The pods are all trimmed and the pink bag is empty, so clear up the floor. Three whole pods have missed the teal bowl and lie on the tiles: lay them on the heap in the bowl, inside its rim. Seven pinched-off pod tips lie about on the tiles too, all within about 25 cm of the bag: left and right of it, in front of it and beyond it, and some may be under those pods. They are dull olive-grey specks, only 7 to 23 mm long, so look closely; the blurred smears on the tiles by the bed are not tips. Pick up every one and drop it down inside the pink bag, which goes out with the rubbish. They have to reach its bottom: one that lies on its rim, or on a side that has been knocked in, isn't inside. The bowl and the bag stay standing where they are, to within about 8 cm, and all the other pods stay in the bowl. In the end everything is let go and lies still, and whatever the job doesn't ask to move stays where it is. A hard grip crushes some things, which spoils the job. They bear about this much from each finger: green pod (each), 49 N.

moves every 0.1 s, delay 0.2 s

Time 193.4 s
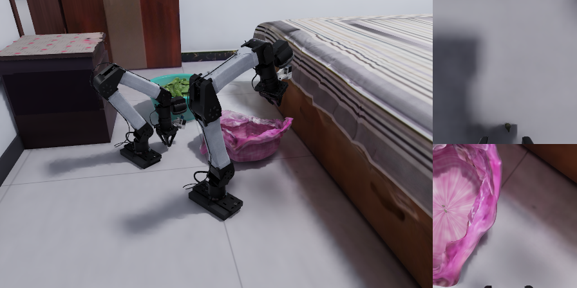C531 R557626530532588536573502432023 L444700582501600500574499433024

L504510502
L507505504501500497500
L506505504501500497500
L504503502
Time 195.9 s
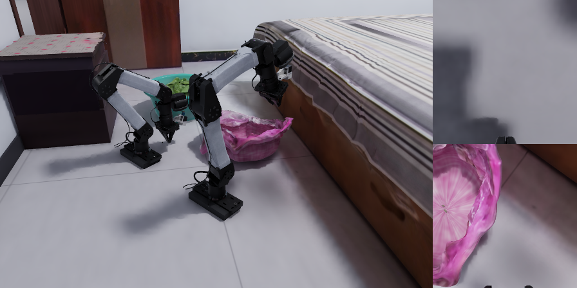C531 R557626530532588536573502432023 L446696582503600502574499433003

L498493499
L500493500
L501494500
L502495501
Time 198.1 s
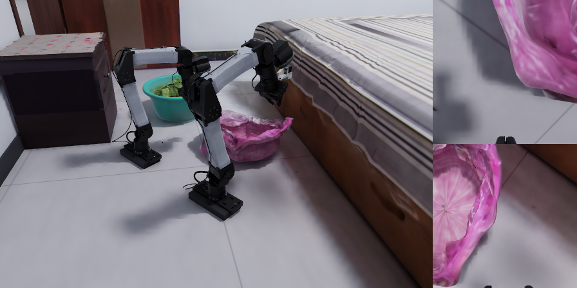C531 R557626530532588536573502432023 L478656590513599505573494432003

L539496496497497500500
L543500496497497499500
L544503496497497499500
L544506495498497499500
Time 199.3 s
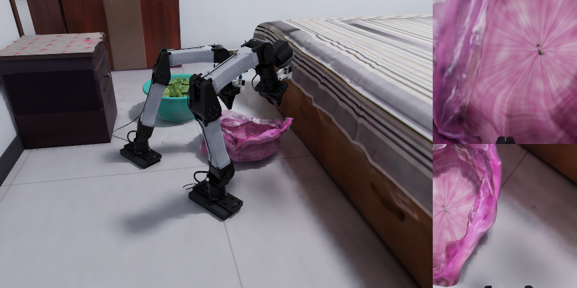C531 R557626530532588536573502432023 L518656587517598502574489433003

L539533488499497497500
L536536486500497498500
L535537486500497498500
L526528490500498498500
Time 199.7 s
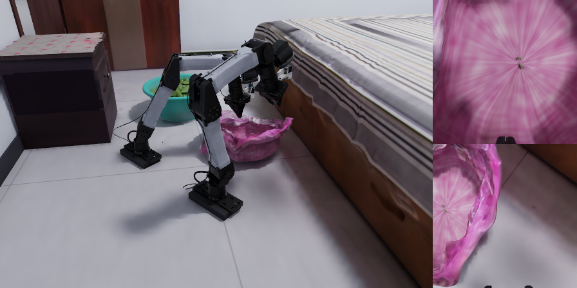C531 R557626530532588536573502432023 L529665582517598502574488434003

L520527492500497498500
L516525493500497498500
L514528492
L510531494
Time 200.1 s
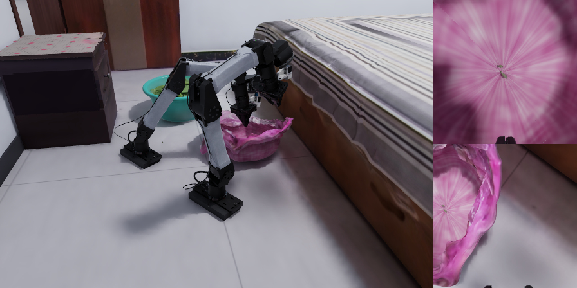C531 R557626530532588536573502432023 L535672578518598501574487435003

L507531493500498503500
L505528495500498503500
L503526496500498502500
L502524497
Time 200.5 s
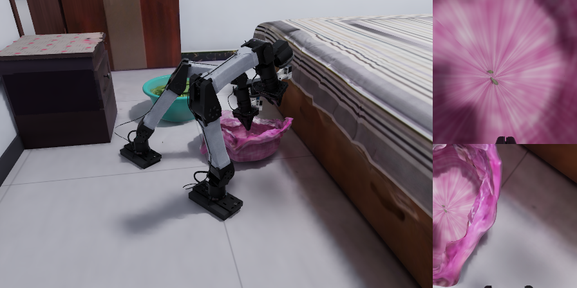C531 R557626530532588536573502432023 L537677576519598501575486436003

L501524497
L503520497501499502500
L503519497501499502522
L503519499501499501522
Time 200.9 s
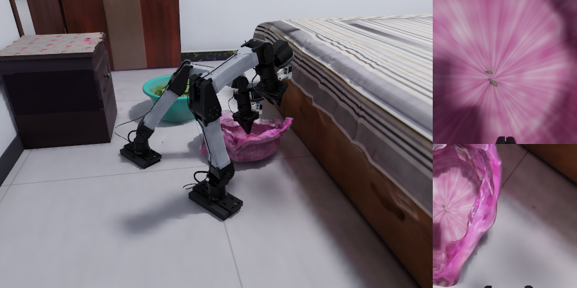C531 R557626530532588536573502432023 L537680575518598500576487436003

L503517500501499501514
L502516501
L501515501
L500515501
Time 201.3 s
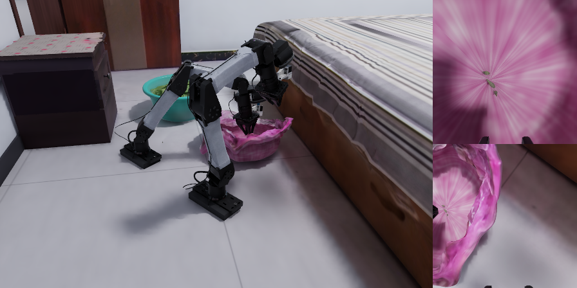C531 R557626530532588536573502432023 L538682574518598501576487436024

L500515501
L500515501
L500513500
L500510500
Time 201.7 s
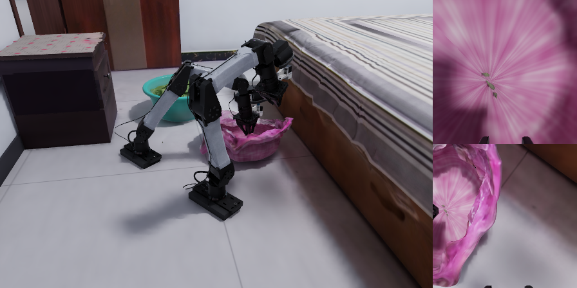C531 R557626530532588536573502432023 L538682574518598501576487436024

L500505500
hold
hold
hold
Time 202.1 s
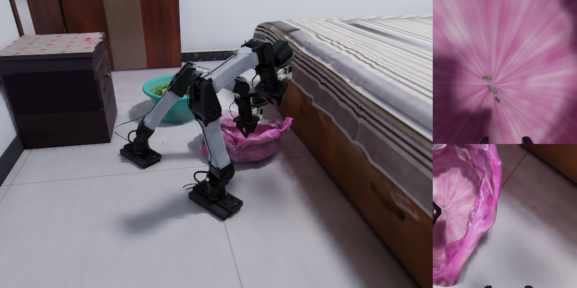C531 R557626530532588536573502432023 L538686574516599502577488437024

hold
L500489504
L500479509500500498500
L495462517
L488448523500500497500
L472437530499499498500
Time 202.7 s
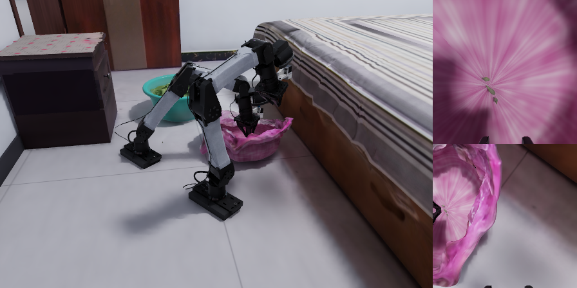C531 R557626530532588536573502432023 L539684574517598502576488437024

L458428531
L464440519
L465451512498501498500
L464466508
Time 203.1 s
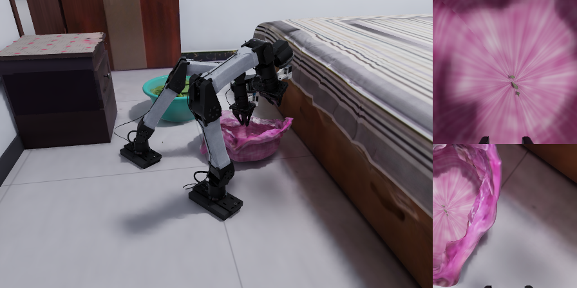C531 R557626530532588536573502432023 L532671584518598503579488439024

L457474510497501503500
L452472513497500503500
L451471513
L451473511498500500500
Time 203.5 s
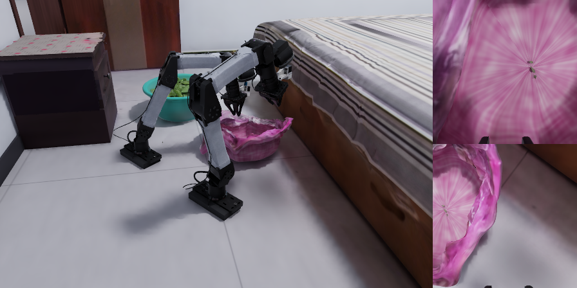C531 R557626530532588536573502432023 L523663588516599502579488440024

L450478508498501501500
L451481508498501501500
L451486508498501501500
L450489508498501501500
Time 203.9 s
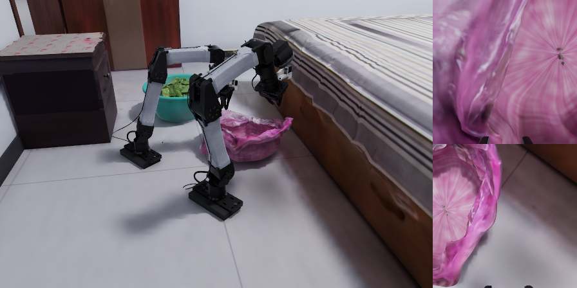C531 R557626530532588536573502432023 L508657593514599502581490442024

L451492507498501500500
L452494506498501500500
L453498504498501500500
L455501503499501499500
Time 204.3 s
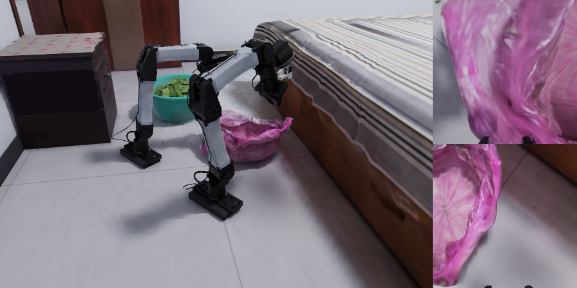C531 R557626530532588536573502432023 L493657597510599502583493444024

L456506502499501499500
L459509503499500498500
L463512503
L466515502500501498500
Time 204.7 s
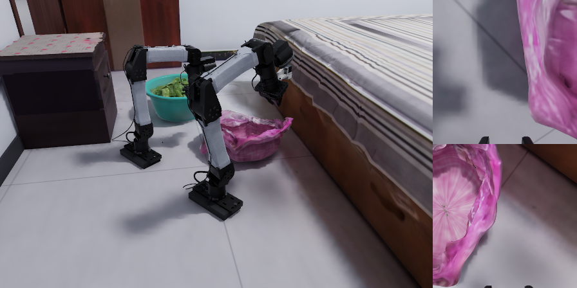C531 R557626530532588536573502432023 L477660598505600500584496446024

L469519500500502498500
L471521500500502497500
L471523500500501497500
L473524500500501497500
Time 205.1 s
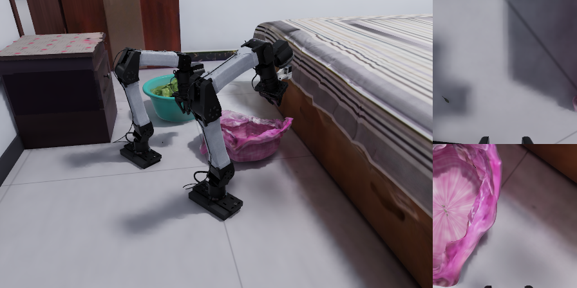C531 R557626530532588536573502432023 L465668599503600499585497448024

L475525500501501497500
L476526501501501497500
L477527501502501497500
L478527501502501497500
